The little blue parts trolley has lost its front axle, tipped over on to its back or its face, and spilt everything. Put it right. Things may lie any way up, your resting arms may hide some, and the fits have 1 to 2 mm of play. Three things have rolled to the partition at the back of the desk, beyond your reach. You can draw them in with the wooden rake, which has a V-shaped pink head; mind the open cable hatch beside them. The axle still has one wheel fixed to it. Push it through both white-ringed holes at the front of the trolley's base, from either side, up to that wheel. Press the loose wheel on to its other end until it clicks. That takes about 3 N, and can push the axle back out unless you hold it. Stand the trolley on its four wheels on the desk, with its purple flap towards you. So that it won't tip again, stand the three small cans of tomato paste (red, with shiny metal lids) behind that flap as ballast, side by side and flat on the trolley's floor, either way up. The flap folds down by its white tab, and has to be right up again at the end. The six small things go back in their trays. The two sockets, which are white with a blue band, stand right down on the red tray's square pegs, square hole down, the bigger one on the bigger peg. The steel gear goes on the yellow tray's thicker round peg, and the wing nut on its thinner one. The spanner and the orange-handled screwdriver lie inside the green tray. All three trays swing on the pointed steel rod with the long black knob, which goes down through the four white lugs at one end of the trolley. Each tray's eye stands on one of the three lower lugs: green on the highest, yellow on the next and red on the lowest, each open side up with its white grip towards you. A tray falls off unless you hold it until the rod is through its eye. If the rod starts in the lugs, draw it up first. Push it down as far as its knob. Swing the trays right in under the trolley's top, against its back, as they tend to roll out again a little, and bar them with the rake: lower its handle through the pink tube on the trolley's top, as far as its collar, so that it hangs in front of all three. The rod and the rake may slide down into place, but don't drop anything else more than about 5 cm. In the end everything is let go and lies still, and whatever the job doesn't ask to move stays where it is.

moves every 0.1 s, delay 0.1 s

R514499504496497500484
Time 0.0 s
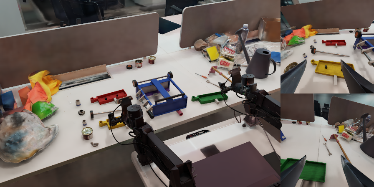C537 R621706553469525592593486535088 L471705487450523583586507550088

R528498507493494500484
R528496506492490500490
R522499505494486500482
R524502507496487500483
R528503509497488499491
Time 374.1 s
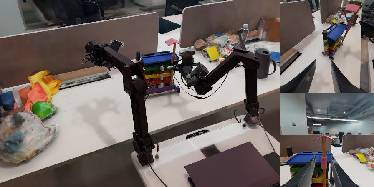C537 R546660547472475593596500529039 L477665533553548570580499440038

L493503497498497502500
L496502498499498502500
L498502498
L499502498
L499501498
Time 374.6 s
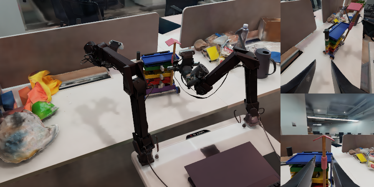C537 R546660547472475593596500529039 L476665533552548570581499441038

L498501499
hold
hold
hold
hold
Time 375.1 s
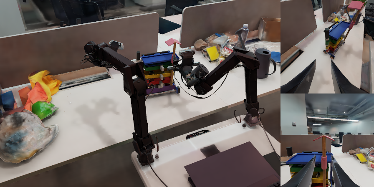C537 R546660547472475593596500529039 L475665533551550570581499442038

hold
hold
hold
hold
hold
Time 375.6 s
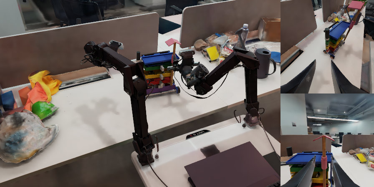C537 R546660547472475593596500529039 L475665533551550571581499442038

hold
hold
hold
hold
hold
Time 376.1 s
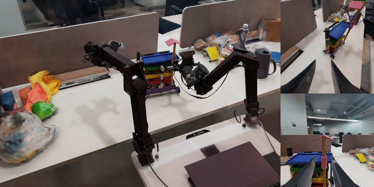C537 R546660547472475593596500529039 L475665533551550571581499442038

hold
hold
hold
hold
hold
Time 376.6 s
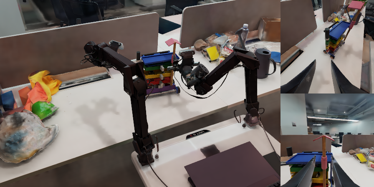C537 R546660547472475593596500529039 L475665533551550571581499442038

done
